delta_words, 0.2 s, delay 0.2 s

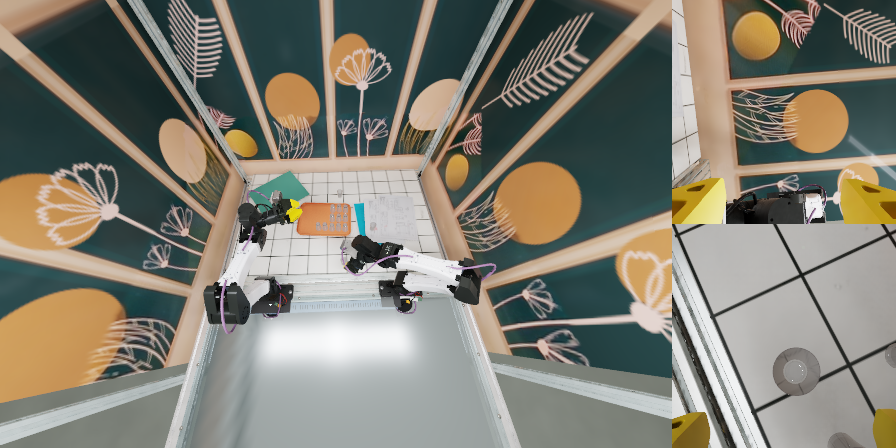R 46 826 287, -54 81 21, 39 2 92, 70. L -165 624 428, 93 -3 36, 0 -100 -8, 51. Camera 946, -2 87 49, 100 2 0

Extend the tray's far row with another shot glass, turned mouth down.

R left 2 down 3 away 4 tipaway 3 cw 2 tipleft 3 open 1 L right 0 tipaway 0 open 1
